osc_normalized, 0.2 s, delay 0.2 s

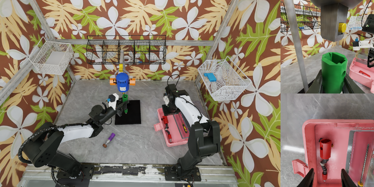R 323 -245 123, 17 2 -99, 19 -98 1, 44. L 347 32 235, 71 -70 8, -70 -71 1, 32. Camera -127 -66 871, 64 1 -77, 2 -100 0

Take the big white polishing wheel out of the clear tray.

[0.000, 0.000, 0.000, 0.000, 0.000, 0.000, 0.05, -0.001, -0.005, -0.001, 0.002, 0.003, 0.004, 0.58]
